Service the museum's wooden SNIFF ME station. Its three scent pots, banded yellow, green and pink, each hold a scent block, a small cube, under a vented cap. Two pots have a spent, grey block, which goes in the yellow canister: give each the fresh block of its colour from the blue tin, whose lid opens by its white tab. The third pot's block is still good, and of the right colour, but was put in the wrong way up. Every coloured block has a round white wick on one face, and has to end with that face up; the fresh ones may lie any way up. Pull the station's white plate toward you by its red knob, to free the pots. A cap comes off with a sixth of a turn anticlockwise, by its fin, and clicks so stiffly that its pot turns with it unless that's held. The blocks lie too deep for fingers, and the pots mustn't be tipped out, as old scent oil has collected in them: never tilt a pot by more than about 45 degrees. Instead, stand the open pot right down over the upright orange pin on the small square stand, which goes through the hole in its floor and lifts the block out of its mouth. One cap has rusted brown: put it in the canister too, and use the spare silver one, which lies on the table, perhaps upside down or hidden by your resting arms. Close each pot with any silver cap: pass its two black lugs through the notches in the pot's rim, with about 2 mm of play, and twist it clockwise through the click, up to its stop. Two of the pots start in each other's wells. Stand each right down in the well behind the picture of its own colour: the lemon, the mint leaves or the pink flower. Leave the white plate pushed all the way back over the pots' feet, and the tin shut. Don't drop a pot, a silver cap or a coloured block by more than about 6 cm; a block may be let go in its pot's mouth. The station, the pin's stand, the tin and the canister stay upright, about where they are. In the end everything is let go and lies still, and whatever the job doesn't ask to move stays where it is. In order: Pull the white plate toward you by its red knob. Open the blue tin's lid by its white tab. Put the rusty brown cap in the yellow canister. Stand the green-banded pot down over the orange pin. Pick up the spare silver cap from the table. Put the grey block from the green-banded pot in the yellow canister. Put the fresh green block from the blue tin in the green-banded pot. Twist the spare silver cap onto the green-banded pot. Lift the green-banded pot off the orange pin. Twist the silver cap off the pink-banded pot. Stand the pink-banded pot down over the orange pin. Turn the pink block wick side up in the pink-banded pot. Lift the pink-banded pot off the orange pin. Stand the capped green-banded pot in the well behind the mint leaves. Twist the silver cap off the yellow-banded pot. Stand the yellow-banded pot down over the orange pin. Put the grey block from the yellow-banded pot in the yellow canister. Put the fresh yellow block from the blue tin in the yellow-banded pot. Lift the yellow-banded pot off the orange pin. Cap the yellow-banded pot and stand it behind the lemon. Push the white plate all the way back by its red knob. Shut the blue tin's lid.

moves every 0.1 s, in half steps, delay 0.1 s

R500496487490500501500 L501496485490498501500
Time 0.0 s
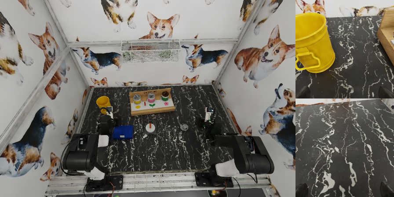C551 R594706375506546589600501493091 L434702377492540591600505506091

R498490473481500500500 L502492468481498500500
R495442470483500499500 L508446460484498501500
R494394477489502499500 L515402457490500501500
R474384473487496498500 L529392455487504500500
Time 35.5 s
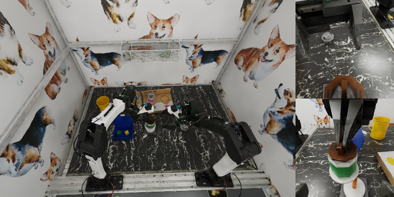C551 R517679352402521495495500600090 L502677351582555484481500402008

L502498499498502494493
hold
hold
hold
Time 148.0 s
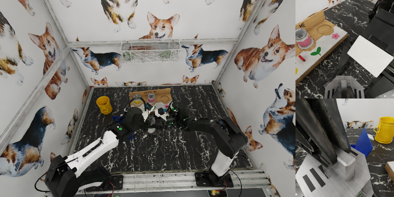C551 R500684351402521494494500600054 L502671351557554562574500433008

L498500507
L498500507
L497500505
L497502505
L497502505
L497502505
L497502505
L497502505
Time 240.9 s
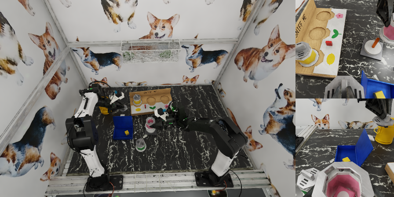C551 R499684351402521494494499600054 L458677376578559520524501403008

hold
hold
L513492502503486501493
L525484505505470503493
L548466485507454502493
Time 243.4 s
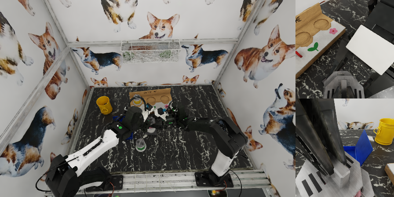C551 R499684351402520494494499600054 L501673350557558558572498431008

L504484518511494494493
L504484518511494494493
L504484518511494496493
L502484518511494496493
L502484518511494496493
L503484516511494496493
L503484516511494496493
L503484516511494496493
L501484516511494496493
L503484516511494496493
L503484516509494495493
L502486514509494495493
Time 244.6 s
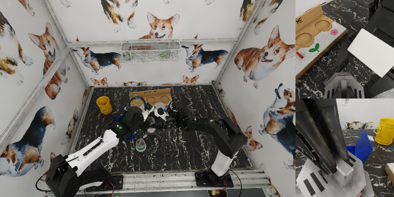C551 R499684351402520494494499600054 L501672351557557559573498432008

L502488512507496496493
L502488512508496498493
L502488512508496498493
L502488512508496498493
L502488512508496498493
L502488512508496498493
L502488512508496498493
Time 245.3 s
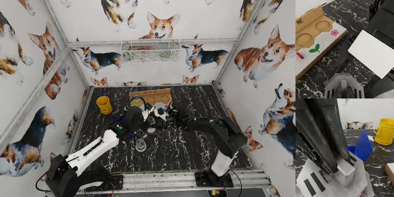C551 R499684351402520494494499600054 L501672351557557560573498432008

L503490510507496496493
L502492508505498496493
L501496504
hold
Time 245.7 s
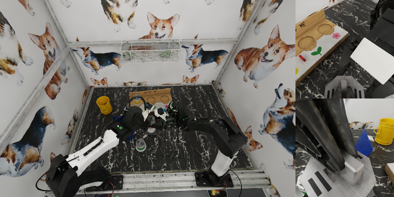C551 R499684351402520494494499600054 L502671352557555562574499433008

hold
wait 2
L501502502504498499493
L501504504506496498493
L501508502506496498493
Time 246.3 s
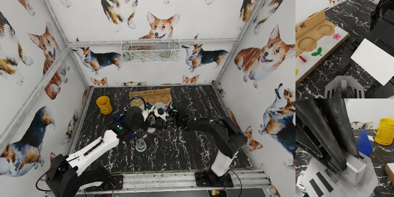C551 R499684351402520494494499600054 L502671352556554562574500433008

L502508499505498496493
L501506502505498496493
L501506502
L500510500
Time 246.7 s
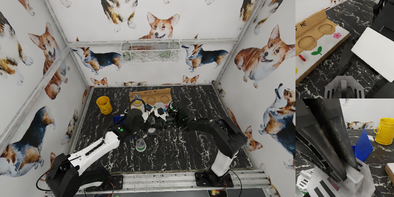C551 R499684351402520494494499600054 L502674352556552564575500434008

L499516498500500500493
L499510498
L499506498
L499506498
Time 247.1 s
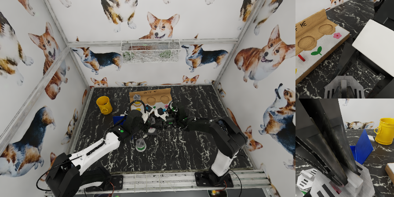C551 R499684351402520494494499600054 L502675352556552565575500434008

L499506498
L499506498
L499506498
L499506498
L499506498
L499506498
L499506498
L499504498
L499506498
L499504498
L499504498
L499504498
L499504498
L499506498
L499504498
L499504498
L499504498
L499504498
L499504498
L499504498
L499504498
L499504498
L499504498
L499504498
L499504498
L499504498
L508506485499530503493
L517508469499560503493
L516510465499578503493
L513510462499586503493
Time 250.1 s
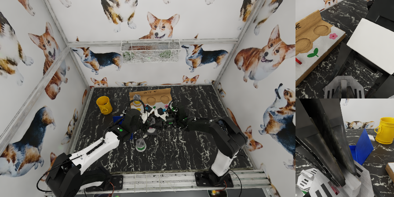C551 R499684351402521494494500600054 L502676352563551558567500426008

L508512461497586503493
L505512456496586506493
L500512456495584504493
L498512454496580501493
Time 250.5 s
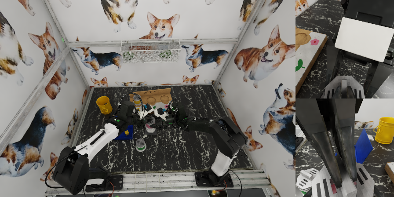C551 R499684351402521494494500600054 L503676352579552532538499407008

L495510458496578501493
L491508461498574501493
L490504463498572501493
R499498496 L488506462498566501493
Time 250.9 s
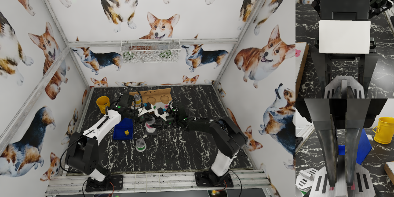C551 R499684351402521495495499600054 L503676352585552503503500400008

R499498496 L492502475498556501493
R499498496 L494502489500548500493
R499498496 L492502490500532500493
R498498492 L492502488502518499493
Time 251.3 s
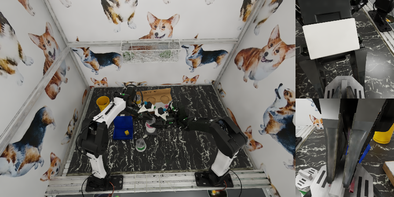C551 R500684353402521497496499600054 L504676352583552480478499403008

R495496485499492503490 L490500482502512499493
R497494484499492503490 L491500484503508501493
R497496484499492503490 L491500486503508501493
R498496486499492503490 L493500485501506502493
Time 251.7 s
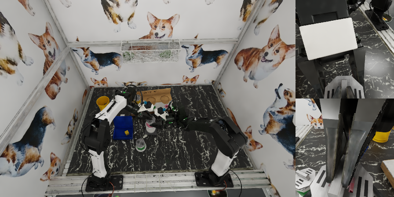C551 R499685353402522498498499600054 L503676352583551478475499403008

R498496486499492503490 L493500485501506502493
R499494485499492503490 L493500485501506502493
R499496485499492503490 L493500485501506502493
R499496485499492503490 L493500485501506502493
R499496485499492503490 L494500487501506502493
R500496487499492503490 L494500487
R500496487499492503490 L496500489
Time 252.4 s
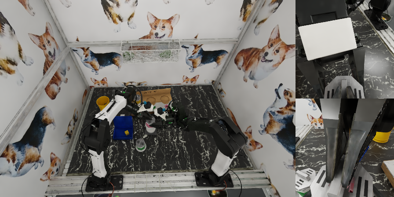C551 R499685352402522498497499600054 L503676352583551477474500404008

R503496489499494503490 L497500490
R503496489499494503490 L497500490
R503496489499494503490 L497500490
R503496489499494503490 L497500490
R503496491499494503490 L498500492
R503496491499494503538 L498500492
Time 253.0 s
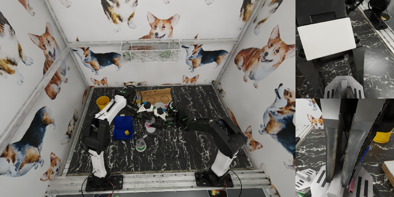C551 R499684352402521497497499600054 L502676352583551477473500404008

R503498491498494501538 L499502492
R503504495497498499525
R504514505496504493500 L508490510499496492493
R504520511495508491500 L509486516499494490493
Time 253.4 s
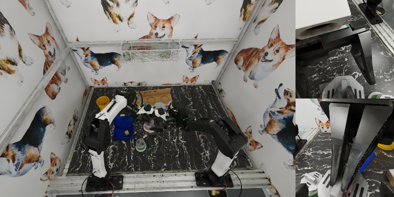C551 R498681349402517491490497599090 L501678349579556473469499405008

R504522513493510492500 L511486515499492490493
R505522515492512490500 L512484517496492489493
R503524516492512490500 L512484517498492488493
R532530507492506488500 L512482517498492488493
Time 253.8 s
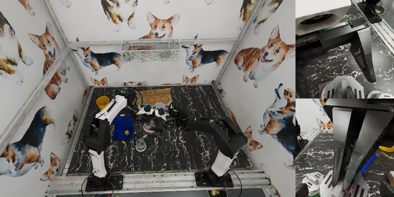C551 R498681349402516490489496599090 L501678348578556473468499405008

R558534498489502487500 L513482519498492488493
R593530508487506485500 L491478524496490489493
R617532517482514485500 L471474528496488489493
R590520513485514486500 L464472556500476487493
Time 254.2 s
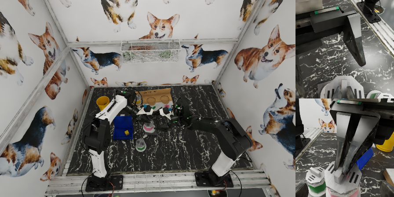C551 R507678350402516490488493599090 L500679348578556472467498406008

R554510504486510488500 L465466587506464485493
R519518494486506488500 L496468604508454485493
R507526496483504487500 L526468613508450485493
R505532503485508486500 L547468619508444485493
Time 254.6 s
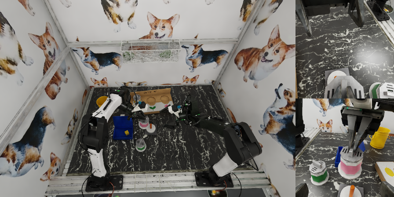C551 R516675352402516492491492599090 L494679356581556482480498402008

R504532507486508488500 L554464621510440484493
R504532507486510488500 L558454633513432481493
R504532507486510488500 L560440646518426479493
R504532507486510488500 L567430666519416475493
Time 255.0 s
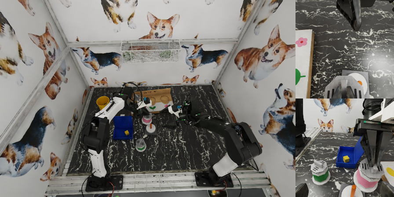C551 R516675351402516491490493599090 L500686368580560501505495400008

R504532507486510488500 L572426676520410472493
R504532507486510488500 L577434683518406471493
R504532507486510488500 L578450687513402470493
R504532507486510488500 L580454688516406472493
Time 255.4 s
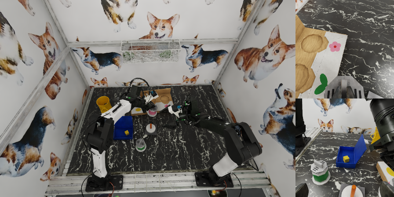C551 R516675351402516491490493599090 L510688386572562531540499408008

R505530509487510487500 L580438686522410472493
R504526507491508490500 L573428666524424471493
R502520506494506494500 L564438639519438473493
R502514506496504495500 L543448606513452475493
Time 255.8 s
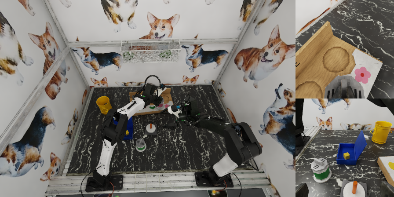C551 R516677351402519493492497600090 L523692407556562555568504427008

R502514506496504495500 L526458580506464479493
R502514506496504495500 L515470560503472482493
R502512506 L515478552499478485493
R502512506 L521480550501484483493
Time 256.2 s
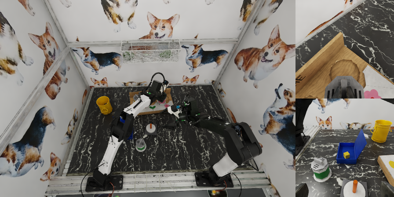C551 R516678351402520493493498600090 L527693416547563561577505436008

R502510506 L526480548503486482493
R500510506 L523476539504488480493
R500510506 L518474530506490479493
R500510506 L514472525506490479493
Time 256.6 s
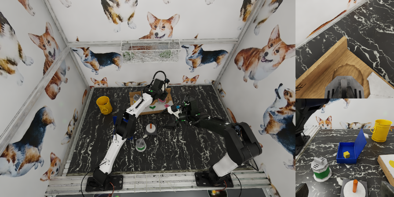C551 R516678351402520493493499600090 L528694419544565561578505438008

R502508506 L514472525508490479493
R501508504 L514472525508490479493
R502508506 L514472525508490479493
R500508506 L514472525507490477493
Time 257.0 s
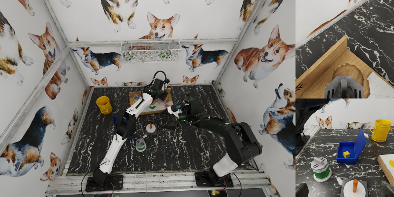C551 R516678352402520494493499600090 L528694419544566561578506438008

R500508506 L514472525507490477493
R500508506 L514472525508490479493
R500508506 L514472525508490479493
R500508506 L514472525508490479493
R500508506 L514472525507490477493
R501508504 L514472525507490477493
R501506504 L516472524508492479493
R501506502 L516472524508492479493
R501504502 L516472524508492479493
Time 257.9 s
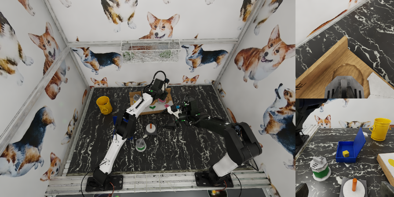C551 R517678352402521494494499600090 L528694419544566561579505439008

R501504502 L516472524508492480493
R501504502 L516472524508494480493
L516472524508494480493
L516472522508494480493
L516472522508494480493
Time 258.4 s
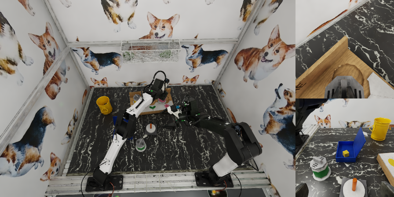C551 R517678352402521494494499600090 L528694419544566561579505439008

L516472522508494480493
L516472522508494480493
L516472522508494480493
L516472524508494480493
L514472523508494480493
L513472521509496482493
L513472519510496484493
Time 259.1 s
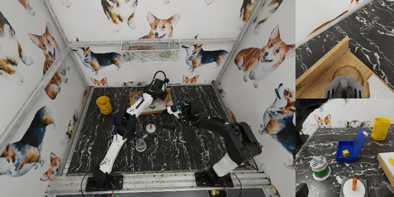C551 R517679352402521494494499600090 L528694420544565562580503440008

L513472519510498486493
L517460526515496480493
L521448533519496475493
L521448531519496475493
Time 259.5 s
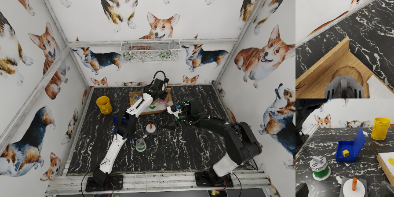C551 R517679352402521494494499600090 L529694420544565562581502441008

L519448527518498477493
L516450524517498482493
L514450523517498482493
L509462516513500487493
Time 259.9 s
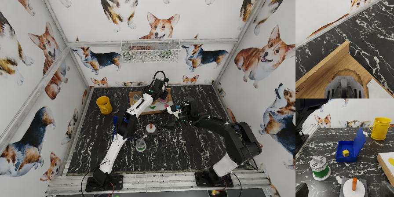C551 R517679352402521494494499600090 L529694421545563563581500442008

L505472509508500493493
L505472509508500493493
L503472510508500493493
L504470511508500493493
L504470511508500493493
L503470510508500493493
L504470511508500493493
L504470511508500493493
L504470511508500493493
L504470511508500493493
L504470511508500493493
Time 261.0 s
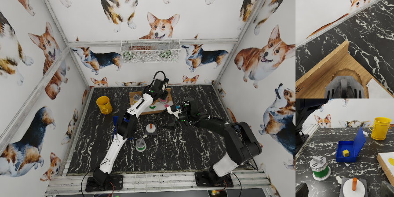C551 R517679352402521494494499600090 L530694421545563563581500441008

L505470509508500493493
L507472508508500493493
L507472508508500493493
L505472509508500493493
L505472509508500493493
L507472508508500493493
L507472508508500493493
L507472508508500493493
L505472509508500493493
L505472509508500493493
L505472509508500493493
L507474508508500493493
L507472508508500493493
L506474506506500494493
L506476506506500494493
L506476506506500494493
L506476506506500494493
L504476507506500494493
L506476506506500494493
L504476505506500494493
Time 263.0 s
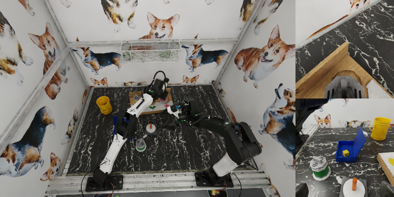C551 R517679352402521494494499600090 L530693421546562563581500441008

L504478505505500496493
L504480505505500496493
L503480503505500496493
L503480503505500496493
L504488505505500496493
L507494508506500494493
L507504508506500494493
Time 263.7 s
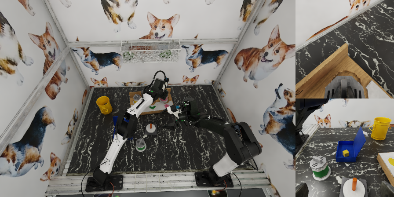C551 R517679352402521494494499600090 L530693422546561564581500441008

L506516506
L503528501501500497493
L503528501500500500493
L499528498
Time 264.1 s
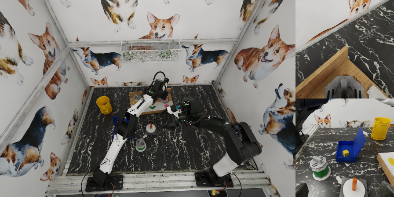C551 R517679352402521494494499600090 L531694423548558566581500441008

L496528495
L499520504499498498493
L506512513505498496493
L502518506505498496493
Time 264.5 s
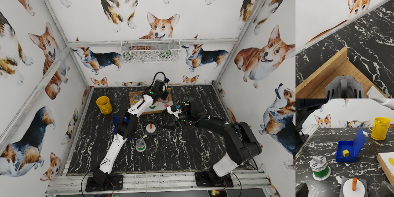C551 R517679352402521494494499600090 L531694423548558566580500441008

L498522501
L495522497
L492516494
L492516494
